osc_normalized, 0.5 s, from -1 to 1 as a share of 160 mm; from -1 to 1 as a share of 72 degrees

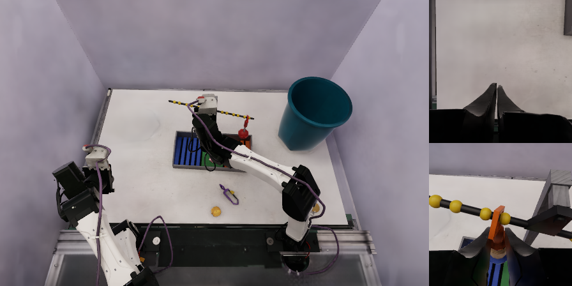R 420 52 261, 97 15 -20, 14 -99 -6, 15. L 186 366 202, 76 0 -65, 0 -100 0, 0. Camera -116 20 987, 49 -2 -87, 0 -100 2

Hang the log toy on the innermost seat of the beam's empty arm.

[0.000, -0.005, 0.004, -0.004, -0.001, 0.002, 1.00, 0.000, 0.000, 0.000, 0.000, 0.000, 0.000, 1.00]
